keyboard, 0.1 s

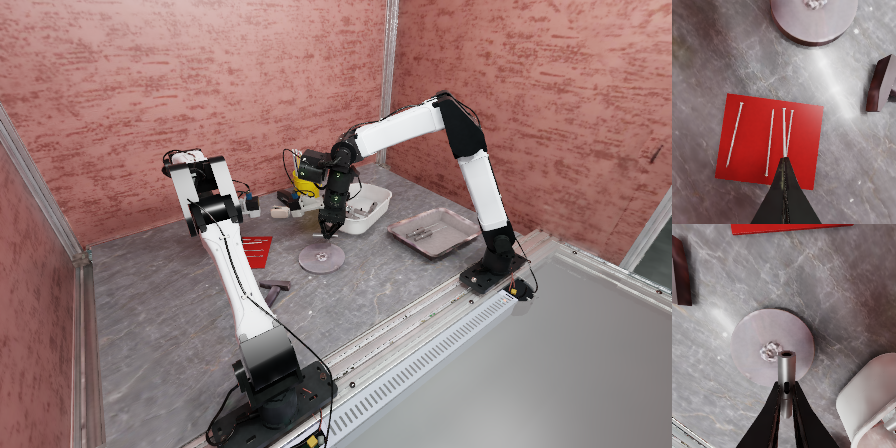R -24 486 694, -19 98 1, 3 0 100, 15. L -266 503 683, 44 90 6, 17 -1 -99, 1. Camera 561, 0 55 84, 100 0 0

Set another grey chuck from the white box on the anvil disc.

R> d1 f5 s4 l1 x15 L> x1
